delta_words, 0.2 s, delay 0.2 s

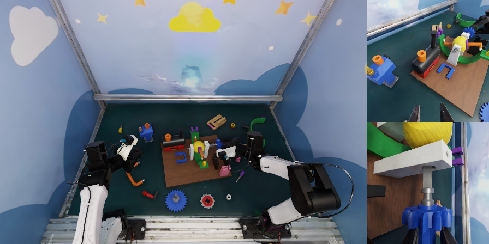R 214 775 499, -65 47 60, -10 -83 54, 26. L -177 670 387, 60 42 67, 75 0 -67, 23. Camera 879, 1 77 64, 100 -2 0

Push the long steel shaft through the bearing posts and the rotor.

R left 10 up 1 near 2 tipaway 0 close 1 L right 0 open 1
